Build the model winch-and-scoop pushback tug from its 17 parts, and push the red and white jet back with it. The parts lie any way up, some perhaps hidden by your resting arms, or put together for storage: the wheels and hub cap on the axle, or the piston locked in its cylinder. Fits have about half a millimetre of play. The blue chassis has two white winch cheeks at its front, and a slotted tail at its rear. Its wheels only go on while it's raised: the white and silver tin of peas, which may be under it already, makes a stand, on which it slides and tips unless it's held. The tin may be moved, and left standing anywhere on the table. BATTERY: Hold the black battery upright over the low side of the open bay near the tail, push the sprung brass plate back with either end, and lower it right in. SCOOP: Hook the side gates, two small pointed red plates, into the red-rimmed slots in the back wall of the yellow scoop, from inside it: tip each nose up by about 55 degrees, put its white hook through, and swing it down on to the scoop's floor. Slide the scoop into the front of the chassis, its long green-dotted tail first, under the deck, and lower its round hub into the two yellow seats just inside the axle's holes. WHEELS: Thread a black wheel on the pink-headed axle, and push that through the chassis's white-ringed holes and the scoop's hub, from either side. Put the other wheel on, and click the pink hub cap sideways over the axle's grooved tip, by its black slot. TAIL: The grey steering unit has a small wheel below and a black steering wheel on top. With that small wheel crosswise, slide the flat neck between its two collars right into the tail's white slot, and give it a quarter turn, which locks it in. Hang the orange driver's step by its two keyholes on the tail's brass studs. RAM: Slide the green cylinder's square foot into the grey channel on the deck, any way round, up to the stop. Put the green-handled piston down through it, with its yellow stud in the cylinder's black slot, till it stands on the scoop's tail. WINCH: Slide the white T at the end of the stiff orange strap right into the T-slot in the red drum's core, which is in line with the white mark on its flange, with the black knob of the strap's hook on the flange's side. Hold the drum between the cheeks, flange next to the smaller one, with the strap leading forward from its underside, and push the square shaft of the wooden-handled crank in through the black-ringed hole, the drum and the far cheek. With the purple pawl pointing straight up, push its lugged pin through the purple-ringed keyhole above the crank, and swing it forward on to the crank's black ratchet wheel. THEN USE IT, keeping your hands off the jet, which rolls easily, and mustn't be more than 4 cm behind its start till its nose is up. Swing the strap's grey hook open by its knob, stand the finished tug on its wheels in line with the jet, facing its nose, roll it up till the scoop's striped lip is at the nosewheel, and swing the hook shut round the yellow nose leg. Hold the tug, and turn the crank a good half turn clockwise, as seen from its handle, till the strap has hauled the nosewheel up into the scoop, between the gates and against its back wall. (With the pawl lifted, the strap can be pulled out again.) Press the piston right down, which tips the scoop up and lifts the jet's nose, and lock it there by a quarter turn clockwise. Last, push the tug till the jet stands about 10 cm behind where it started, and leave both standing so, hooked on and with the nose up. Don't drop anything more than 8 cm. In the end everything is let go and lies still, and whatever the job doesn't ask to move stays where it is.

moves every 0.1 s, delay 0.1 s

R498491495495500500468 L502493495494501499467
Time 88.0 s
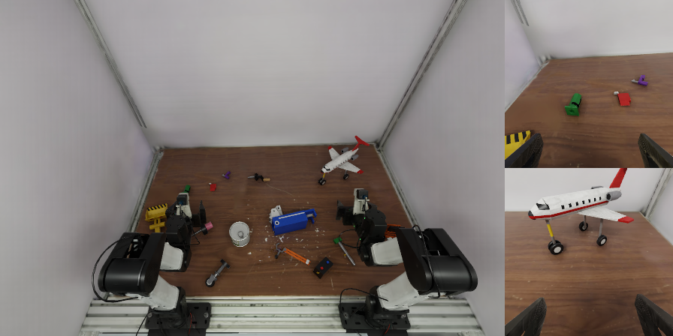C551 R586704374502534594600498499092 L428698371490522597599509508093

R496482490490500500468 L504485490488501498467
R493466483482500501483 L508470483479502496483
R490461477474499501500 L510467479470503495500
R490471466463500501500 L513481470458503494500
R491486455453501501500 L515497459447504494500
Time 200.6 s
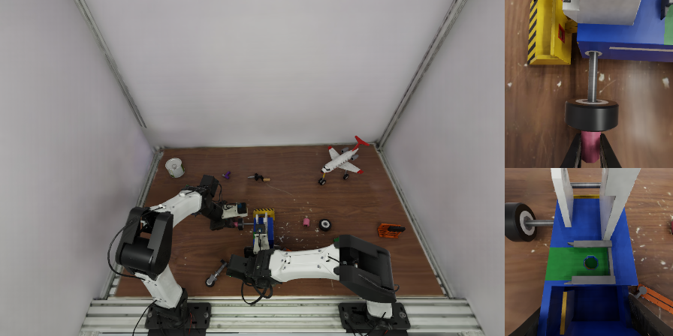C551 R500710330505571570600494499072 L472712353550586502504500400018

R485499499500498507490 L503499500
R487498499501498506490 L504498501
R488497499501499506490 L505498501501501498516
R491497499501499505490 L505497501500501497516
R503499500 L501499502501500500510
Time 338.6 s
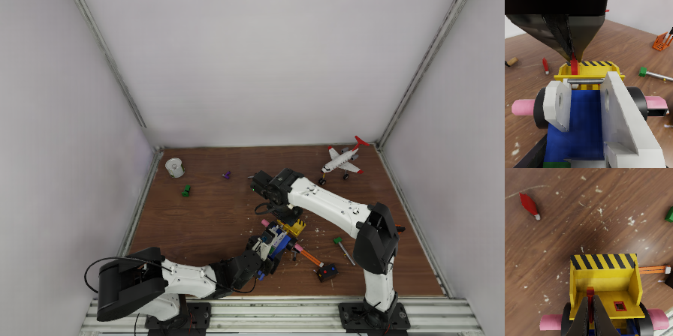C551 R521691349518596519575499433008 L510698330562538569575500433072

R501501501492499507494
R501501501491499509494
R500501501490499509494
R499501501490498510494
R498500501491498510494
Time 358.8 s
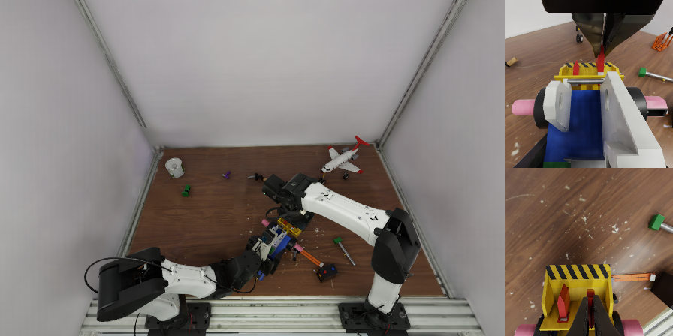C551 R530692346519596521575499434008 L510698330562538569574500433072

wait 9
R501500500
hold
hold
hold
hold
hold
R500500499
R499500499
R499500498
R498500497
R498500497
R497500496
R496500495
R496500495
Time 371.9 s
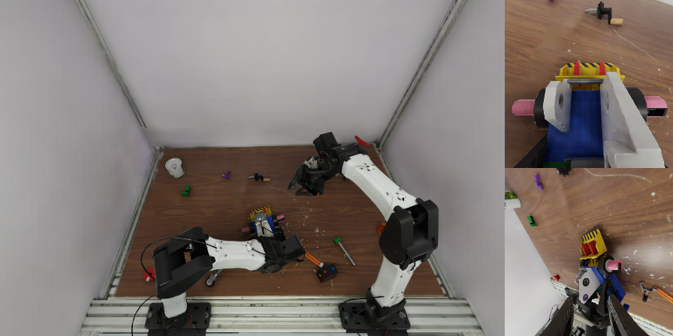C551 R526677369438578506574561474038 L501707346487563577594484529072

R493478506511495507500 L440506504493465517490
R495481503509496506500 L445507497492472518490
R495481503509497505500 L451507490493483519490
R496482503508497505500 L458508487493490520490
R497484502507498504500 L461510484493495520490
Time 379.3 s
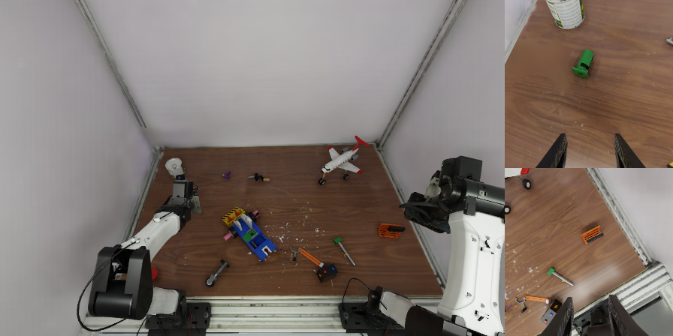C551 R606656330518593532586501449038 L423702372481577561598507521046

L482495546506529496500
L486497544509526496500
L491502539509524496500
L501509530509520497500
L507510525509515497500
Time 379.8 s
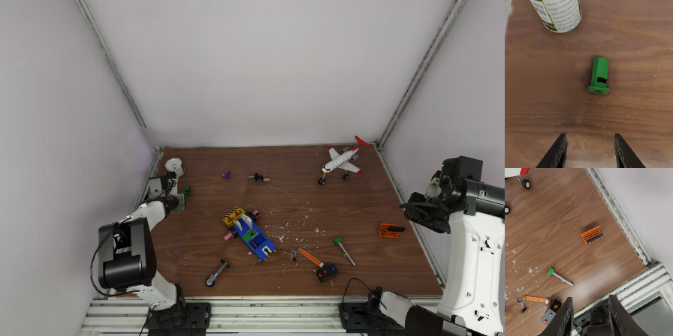C551 R607656330518593532586501448038 L412710380497580560600503501046

L509499523510511498500
L509492520511508498500
L508490517509507498500
L507492515508506497500
L507493513507505497500
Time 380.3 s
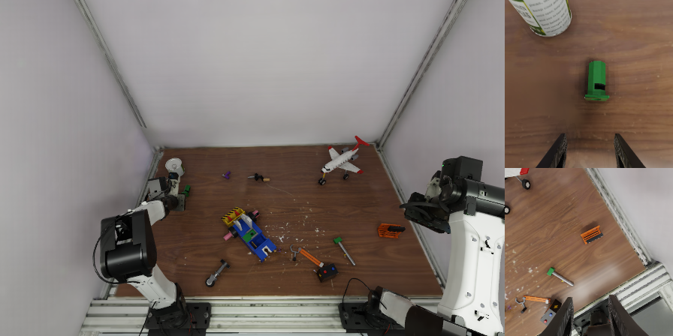C551 R607656330518593532586501448038 L412712383500578563600504496046

L507493513507505497500
L506494511506504498500
L504495508505503499500
L502496505503502499500
L501498502
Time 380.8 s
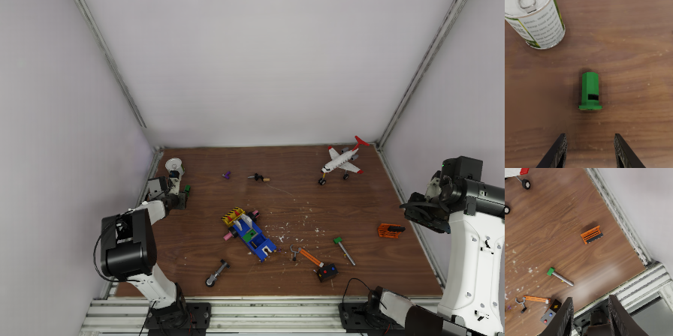C551 R607656330518593532586501448038 L414710386504574567600502492046

hold
hold
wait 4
L499502501494499501500
L500503503489499501500
L500503507481499502500
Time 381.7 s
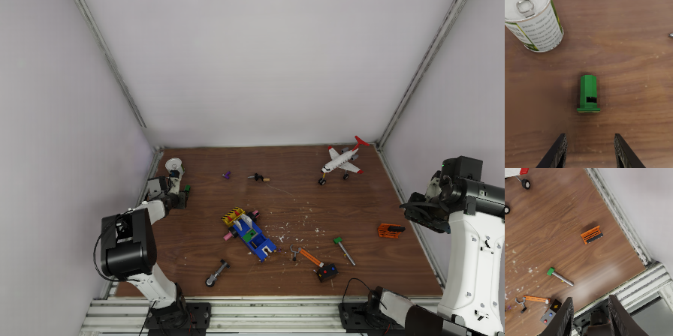C551 R607656330518593532586501448038 L414711387505575566600501491046

L501503509475499503500
L503507505469499504500
L506512498464499504500
L506520489464499503500
L505525484467499503500
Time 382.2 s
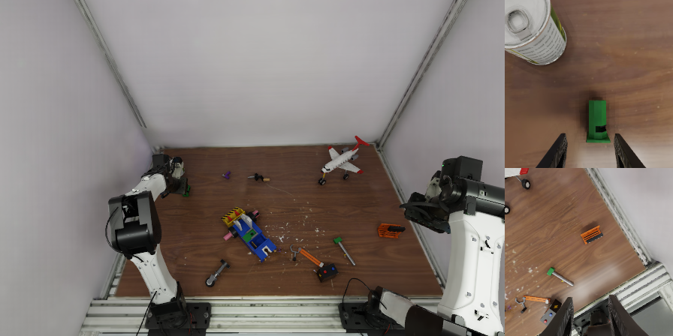C551 R607656330518593532586501448038 L413709397502589546600502492046

L505528480474499502500
L504527482481499502500
L505519485488499501500
L504511491493499501500
L504503496496499502500
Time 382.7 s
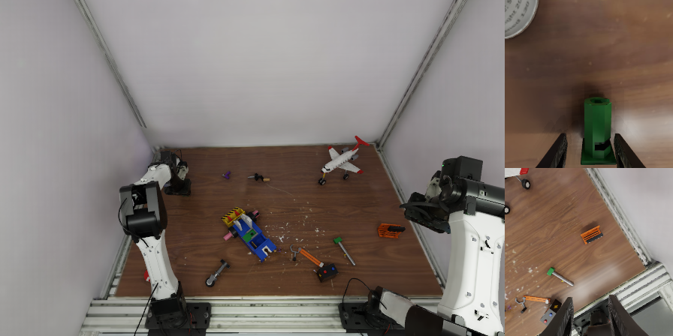C551 R607656330518593532586501448038 L413719395502597524600500492046

L504501497497499502500
L504501497497499502500
L504501497497499501500
L504500497497499501492
L504500497497500501492
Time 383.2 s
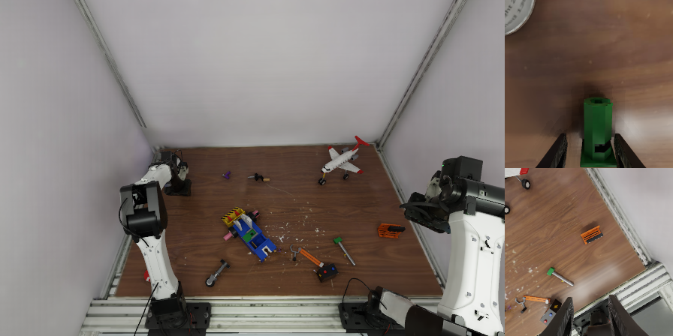C551 R607656330518593532586501448038 L413720395502597523600500492042

L503500497498500501484
L502500497498500501484
L500500497499499500484
L500500498499500500484
L500500498499500500492
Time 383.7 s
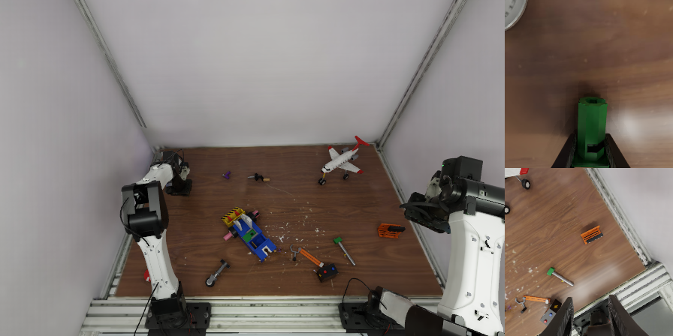C551 R607656330518593532586501448038 L414720394501598522600501492028

L500500498499500500492
L500500499500500500492
hold
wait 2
R491499501505495500500 L500491500
R482497501510491500500 L500483499
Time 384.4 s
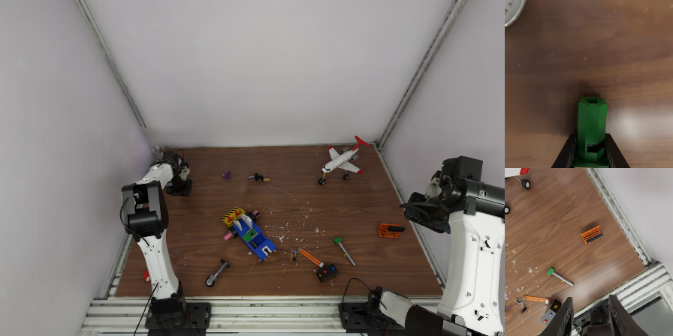C551 R607656330518593532586501448038 L414720394501598521600501492028

R467493501519484501500 L509468494502506499490
R456487502527477501500 L517455491505511499490
R449485504532473502500 L533444481510521498490
R447484508533472502500 L547437473514529497490
R447483511534471503500 L557440465515535495490
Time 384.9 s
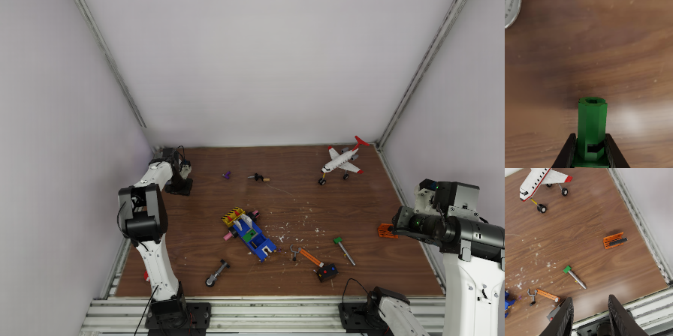C551 R593656327507582557594513469038 L419711389503598522598501482028

R447481513534471503500 L560444466515539495490
R448478512535472503500 L560450466515540494490
R447474511537472503500 L560452464515540494490
R448471510538474505500 L561453462514540494490
R450469509538477506500 L562451460514541494490
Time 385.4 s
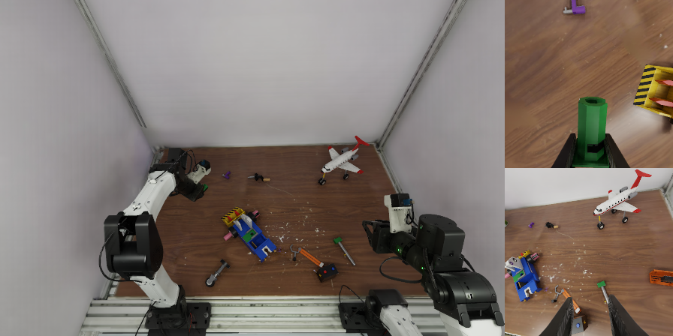C551 R569655327471552580595520522038 L443689374522592533578504437028

R452466509539479507500 L562451459514541493490
R455463509539480508500 L561453457514541493490
R458460509540482509500 L560454456513540493490
R457457506541480509500 L560452455513540493490
R452455501542477509500 L560449456514540493490
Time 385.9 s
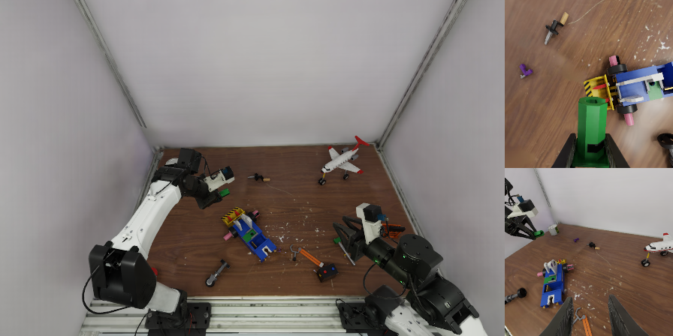C551 R551655329444523579583512555038 L464675361540586531543511411028

R451453497543475510500 L559444457516540492490
R448452493544473510500 L558443456516540491490
R447453490544471510500 L557444455515539491490
R448452485545470510500 L556446454514539492490
R450448481546469512500 L555449454513539492490
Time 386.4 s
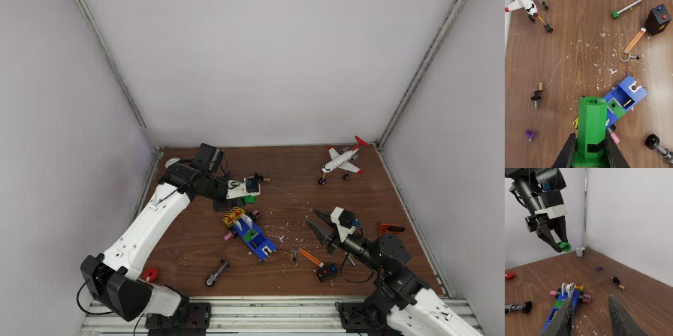C551 R531653332421495561561492579038 L487656346558579520497526404028

R460447477544473513500 L547459461510533494490
R469448474541476513500 L538470468508528495490
R484452473533484512500 L522482479504518496490
R496452474526490511500 L510489487502511496490
R501459479519494510500 L504492492501506496490
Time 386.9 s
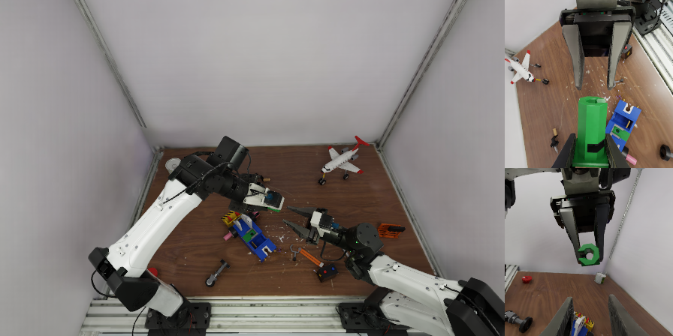C551 R515648330408474529537468587038 L503644335565575507465538414028

R502470486513497507500 L503492494501505496490
R501478491509498505500 L504491495501504496490
R500483494506499503500 L504491495500504496490
R500487495504499502500 L504491496500503496490
R500492497 L503494497500502497490
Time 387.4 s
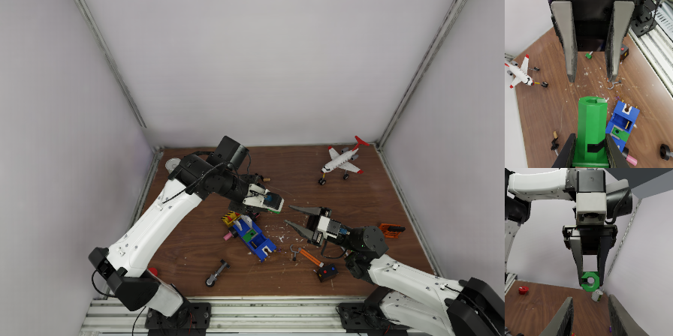C551 R515641327409466524537461585038 L504643334566575505463539415028

R500497499 L502498499
hold
hold
R499502501
R499502501
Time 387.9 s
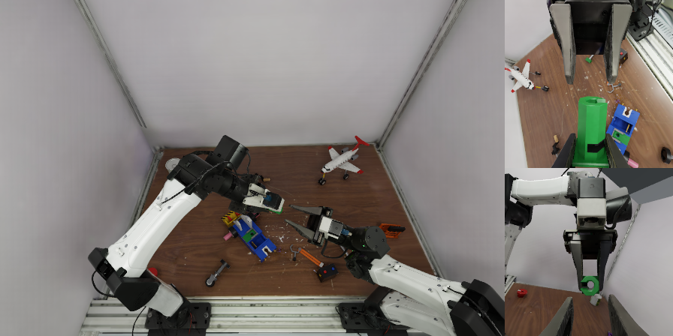C551 R515640326409465523537460584038 L504642333568573504463539416028

R499502501
R500502502
R500502502
R500501502
hold
R494499503500501502500
R490498505501502503500
R487497506502502504500
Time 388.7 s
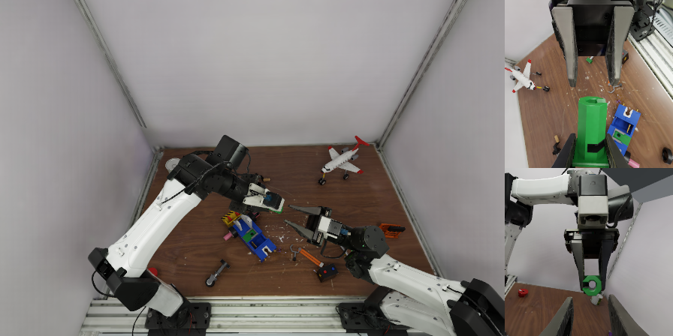C551 R513640327409466523536461585038 L504642333568573504463539416028

R490494506503504505500
R495491504504504505500
R497489503504503505500
R497489504503503504500
R495490504502502503500
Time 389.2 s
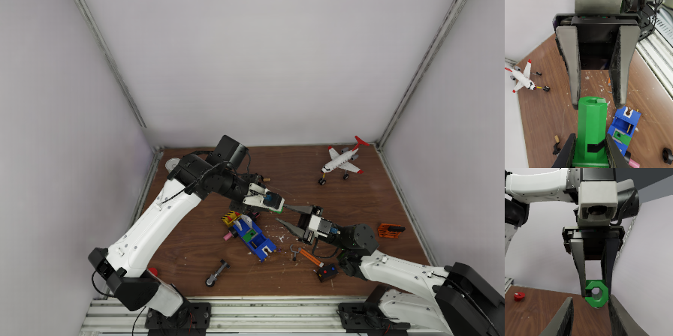C551 R510640328410464524538461584038 L504642333568573504463539416028

R494492503502502502500
R496496503
R498499503
R500501503
R500501503
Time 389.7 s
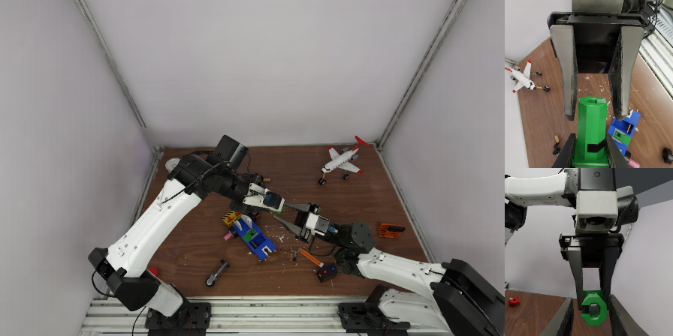C551 R508637328411462523539460583038 L504642333568573504463539416028

R500501503499501501492
R500501502499501501492
R500500502500501501484
R501498500500501501484
R501498499501500501485
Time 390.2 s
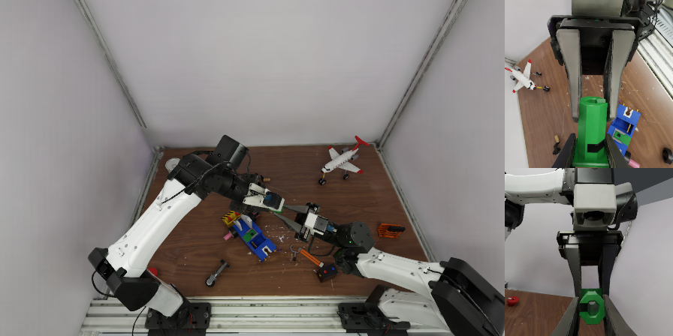C551 R508638329411462525540460583024 L504642333568573504463539416028

R500499499501500500486
R500499499501500500492
R500499499500500500492
R500499499500500500492
hold
